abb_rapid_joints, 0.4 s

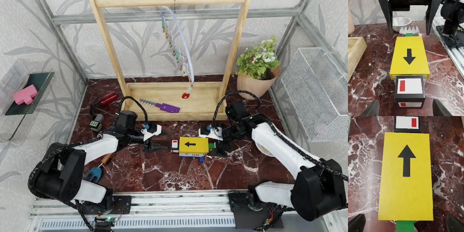R joints 19 71 49 -50 -34 -63, 210 -133 134, 6 61 -79, 100 -6 4, 92. L joints -20 83 34 5 64 44, 228 57 134, -2 -95 -31, -100 4 -5, 59. Camera -145 2 867, 56 1 -83, -2 -100 -3
T_ROB_R: MoveAbsJ [19.1,71.1,49.3,-50.0,-34.2,-63.0], vmax, fine, tool0;
T_ROB_R: g_MoveTo 91.8;
T_ROB_L: MoveAbsJ [-20.0,82.6,34.1,4.5,63.6,43.8], vmax, fine, tool0;
T_ROB_L: g_MoveTo 59.5;

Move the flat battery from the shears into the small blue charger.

T_ROB_R: g_MoveTo 91.6;
T_ROB_L: MoveAbsJ [-20.7,82.0,33.0,3.7,63.8,44.2], vmax, fine, tool0;
T_ROB_L: g_MoveTo 60.3;
